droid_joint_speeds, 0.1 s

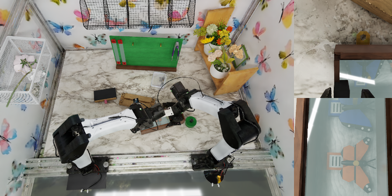R joints 25 97 53 -38 -29 -74, 223 -89 33, -13 49 -86, 97 25 -1, 84. L joints -63 98 68 -54 -12 -76, 187 39 75, 26 2 -97, 24 -97 5, 35. Camera -91 16 901, 45 -1 -89, -3 -100 0

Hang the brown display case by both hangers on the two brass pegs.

[0.00, 0.00, 0.00, 0.00, 0.00, 0.00, 0.22, -0.02, -0.12, 0.21, -0.28, -0.01, 0.03, 0.62]
